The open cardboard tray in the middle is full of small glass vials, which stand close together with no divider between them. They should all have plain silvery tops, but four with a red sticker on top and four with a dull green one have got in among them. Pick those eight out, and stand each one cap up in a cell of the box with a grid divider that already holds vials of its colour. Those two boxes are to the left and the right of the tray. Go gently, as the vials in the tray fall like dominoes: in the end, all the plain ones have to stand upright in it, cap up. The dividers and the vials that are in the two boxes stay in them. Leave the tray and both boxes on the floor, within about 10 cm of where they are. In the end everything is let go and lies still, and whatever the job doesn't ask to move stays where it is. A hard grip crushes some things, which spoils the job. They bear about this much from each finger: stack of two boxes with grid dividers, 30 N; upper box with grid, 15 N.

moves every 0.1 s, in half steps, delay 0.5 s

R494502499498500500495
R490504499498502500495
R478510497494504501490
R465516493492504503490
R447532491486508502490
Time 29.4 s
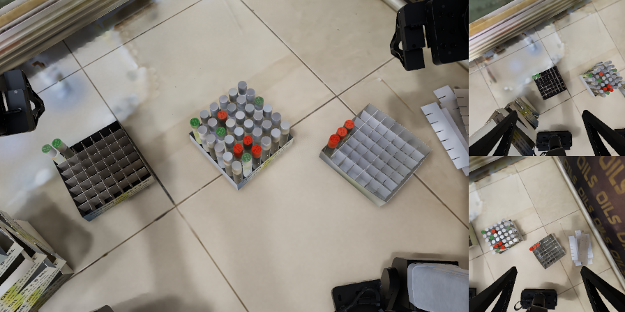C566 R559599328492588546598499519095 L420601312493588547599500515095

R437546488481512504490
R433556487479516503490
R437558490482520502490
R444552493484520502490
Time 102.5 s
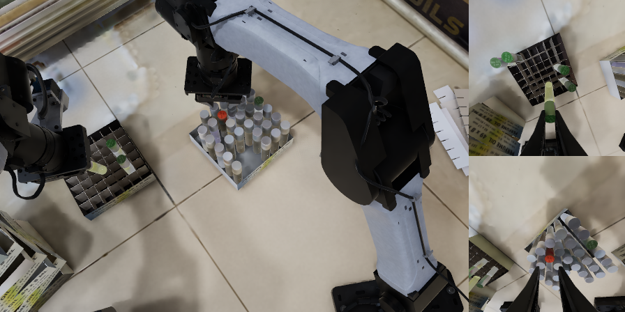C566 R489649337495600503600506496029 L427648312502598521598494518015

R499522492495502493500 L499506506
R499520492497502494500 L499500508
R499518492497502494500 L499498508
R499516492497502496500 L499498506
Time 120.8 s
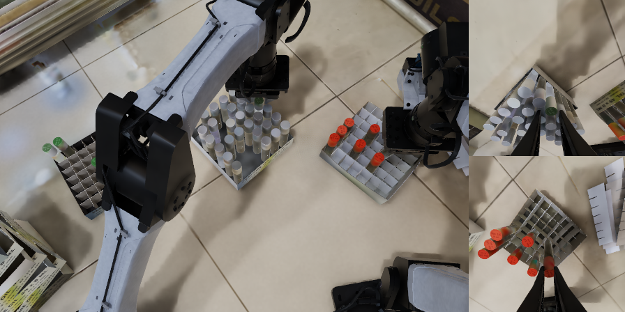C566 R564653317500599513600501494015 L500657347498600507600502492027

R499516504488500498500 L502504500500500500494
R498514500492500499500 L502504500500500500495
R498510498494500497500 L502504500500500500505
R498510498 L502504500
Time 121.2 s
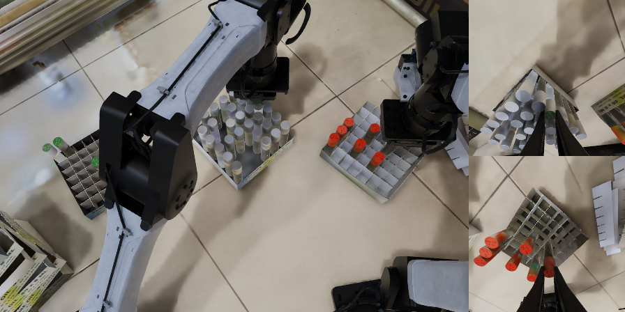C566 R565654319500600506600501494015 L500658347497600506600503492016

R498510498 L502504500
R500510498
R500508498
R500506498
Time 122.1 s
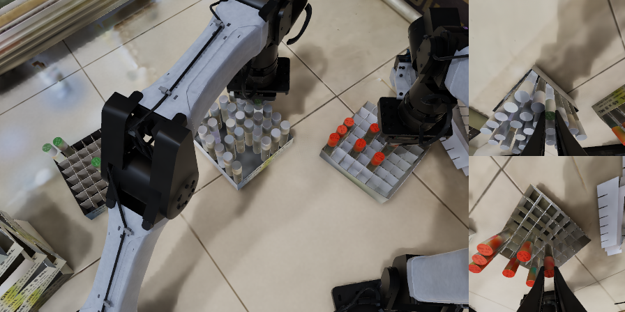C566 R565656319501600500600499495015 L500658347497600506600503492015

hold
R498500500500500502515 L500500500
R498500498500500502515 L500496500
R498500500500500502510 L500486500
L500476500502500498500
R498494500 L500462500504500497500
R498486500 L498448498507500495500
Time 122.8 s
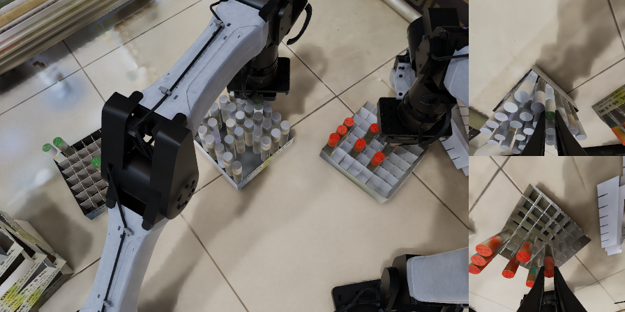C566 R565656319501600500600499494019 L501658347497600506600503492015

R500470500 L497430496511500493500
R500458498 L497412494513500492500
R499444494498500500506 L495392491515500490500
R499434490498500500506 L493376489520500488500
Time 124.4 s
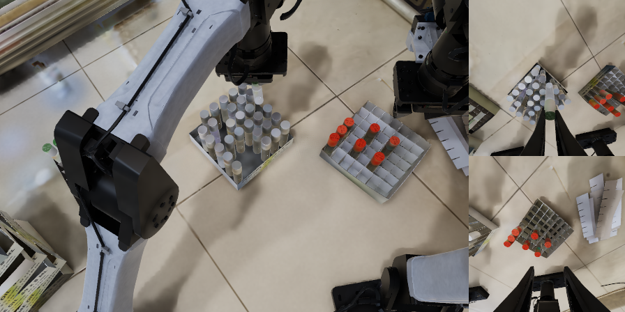C566 R565635321501600501600499494045 L498637345503599516600498493015

R499492494 L416444463510498497500
R499492496 L426456468510498497500
R500494498 L422456478517496496500
L423456484521498493500
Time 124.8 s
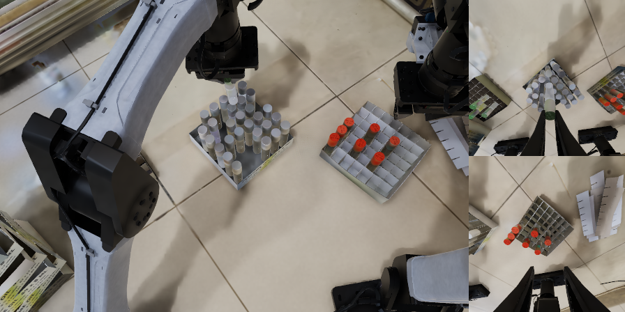C566 R565635321501600500600499494045 L485633343500599513600500501015

L433458485521498495500
L427456484521498495500
L427458484523498495500
L436462483519500494500
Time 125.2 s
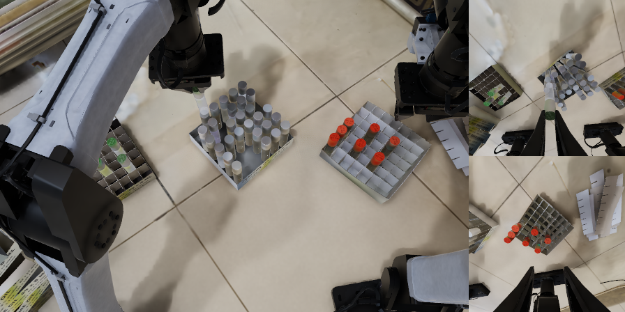C566 R565634320501600500600499494045 L473632337498599511600501505015

L430460483519498494500
L428460482521500495500
L438464482519500496500
L432462477519500496500
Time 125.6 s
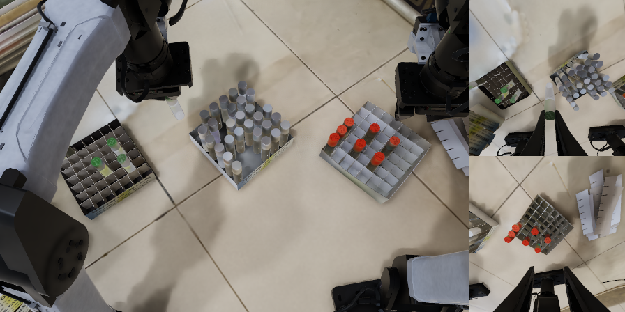C566 R565634320501600500600499494045 L461633334498599515600500509015

L430462479521500497500
L438466480519502496500
L432464479519500496500
L432466481521502497500
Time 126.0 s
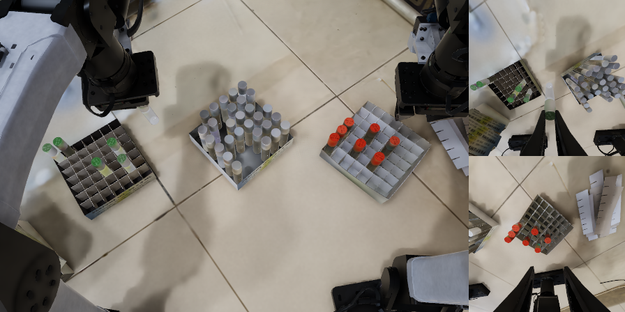C566 R565634320501600500600499494045 L449633330498598517599499514015

L444466482518502498500
L444472480518502498500
L448476483518504498500
L450492483516504498500
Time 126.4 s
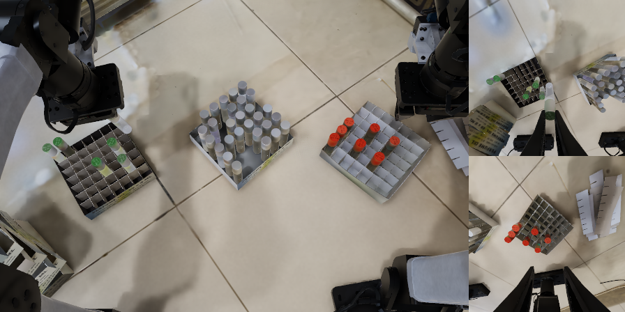C566 R565634320501600500600499494045 L438633327499598520598498518015

L450500485516502500500
L469508494518506500500
L482512500518506500500
L491494505518506500500
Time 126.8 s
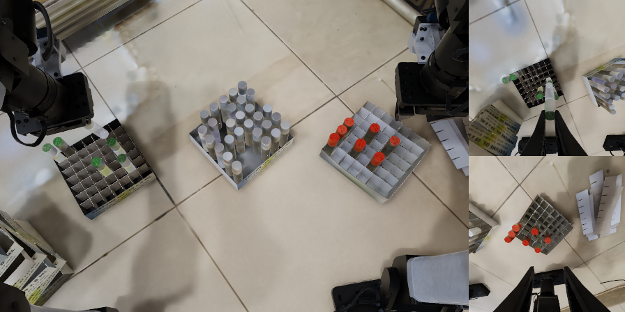C566 R565634320501600500600499494045 L428635324500597523598495522015

L495490509518506502500
L494488511520506503500
L497494508516504502500
L497484506516504502500
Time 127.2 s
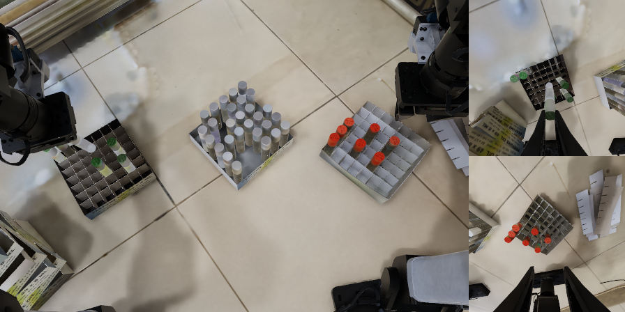C566 R565634320501600500600499494045 L421643320501598522597494524015

L495476509516504502500
L495478509516504502500
L497482506514504502500
L497484504514504502500
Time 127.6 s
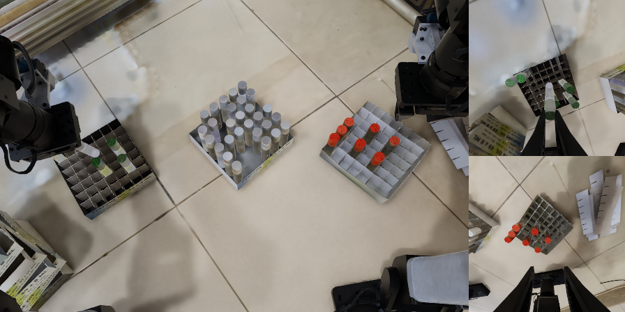C566 R565634320501600500600499494045 L421648320501597523597494523015

L497480506514504502500
L495478505514504502500
L495484505512504502500
L496484503510502501500
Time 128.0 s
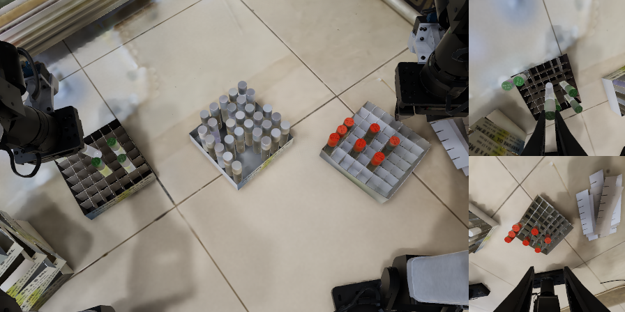C566 R565634320501600500600499494045 L421650321501597524597494522015

L496482503510502501500
L498482500508502501500
L498480500508502501500
L496480499508502501500
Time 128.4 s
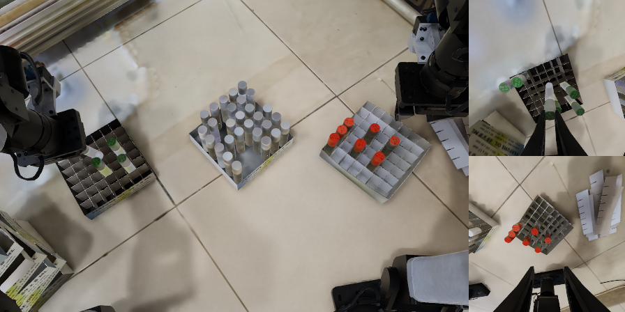C566 R565634320501600500600499494045 L421651321501597526597493522015

L496480499508502501500
L498480502508502501500
L498480502506502501500
L500484502506502501500
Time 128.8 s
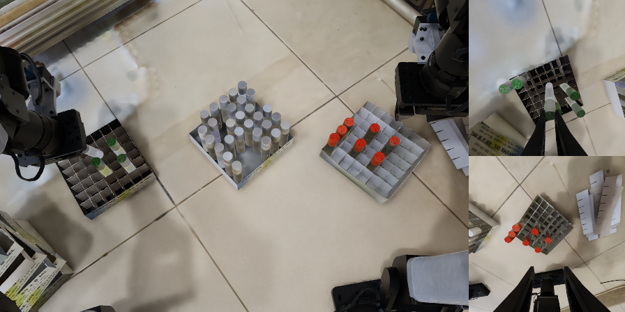C566 R565634320501600500600499494045 L421651322501596527597493522015

L500490502
L500494502
hold
hold
hold
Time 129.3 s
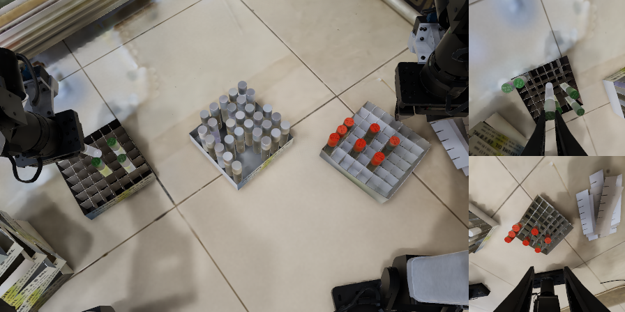C566 R565634320501600500600499494045 L421649322500596529597493521015

L497496504
L497492508
L497492510
L496492512
L497498508
L497504504
L500510500
L500512498
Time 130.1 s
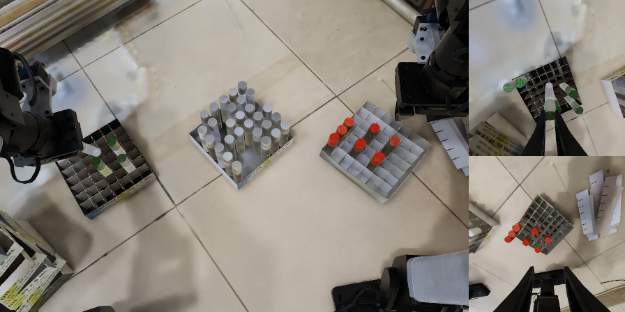C566 R565634320501600500600499494045 L421648322501595530598493521015

L500514498
L500518498
L499518496
L499518494
L499516492
L500514488
L500512488
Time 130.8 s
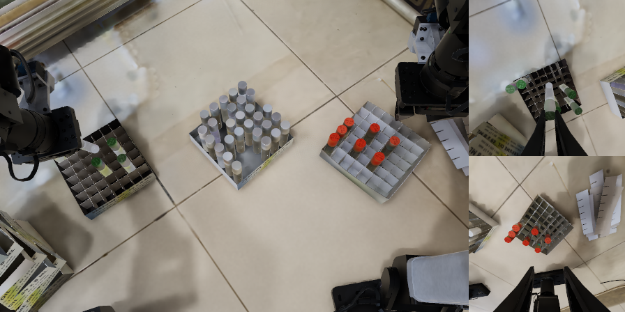C566 R565634320501600500600499494045 L420648322500595531598493521015

L500508488
L499510494
L501512496
L506518503498502500500
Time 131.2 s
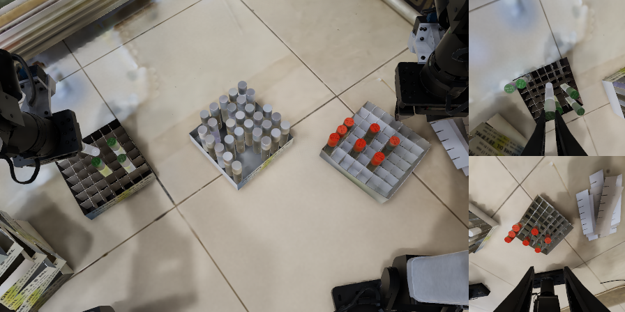C566 R565634320501600500600499494045 L420650321500595530598493521015

L509520507496504501500
L509522509492502501500
L507528511486502502500
L504528513479500503500
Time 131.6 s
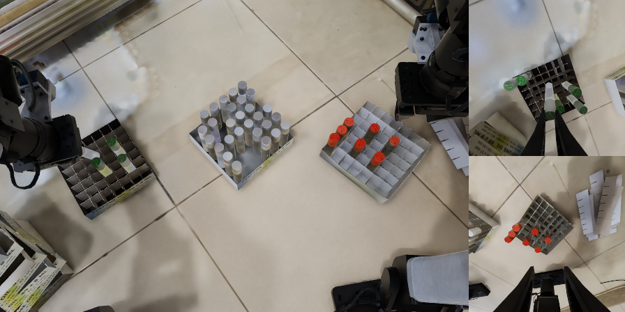C566 R565634320501600500600499494045 L420651320500595530598493521015

L502522514475498505500
L502518512475498507500
L501518510473496506500
L501514506479496505500
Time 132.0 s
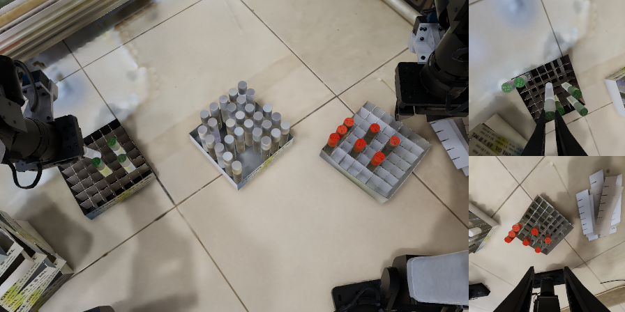C566 R565634320501600500600499494045 L421652321501596528598493520015

L499514504481494506500
L499514504481494506500
L499514508483496504500
L499516508485496504500
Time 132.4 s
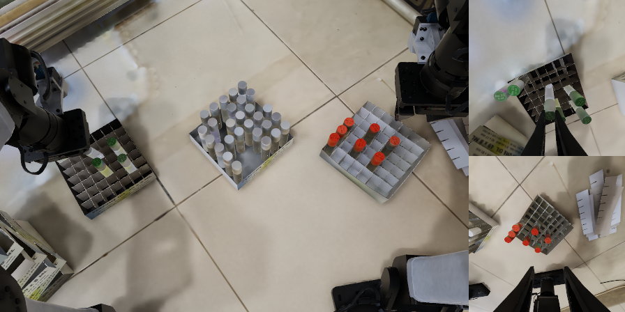C566 R565634320501600500600499494045 L421655323499598518598497519015

L499514504490496503500
L500510502494496503500
L500508502496496503500
L500508502496496503500
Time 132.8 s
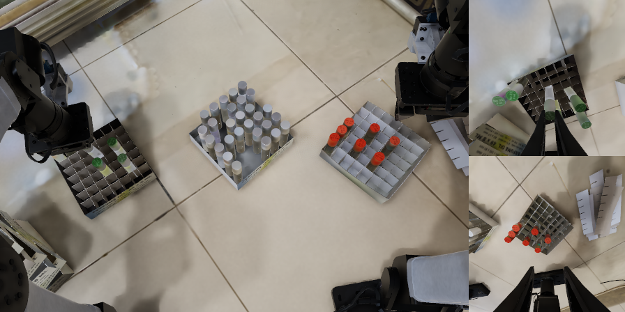C566 R565634320501600500600499494045 L421656325498599511598500520015

L500508502496498503500
L498508502
L498506500
hold
